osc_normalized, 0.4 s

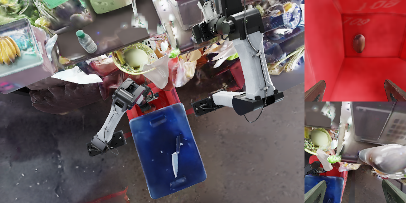R 293 -307 202, 48 5 -88, 10 -99 0, 92. L 182 35 -354, 1 -15 -99, -100 2 -2, 92. Camera 4 -1 867, 13 -1 -99, -35 -94 -4

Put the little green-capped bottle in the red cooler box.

[-0.060, 0.135, -0.101, 0.001, 0.018, 0.109, -1.00, 0.045, 0.058, 0.292, -0.014, 0.001, 0.091, -1.00]
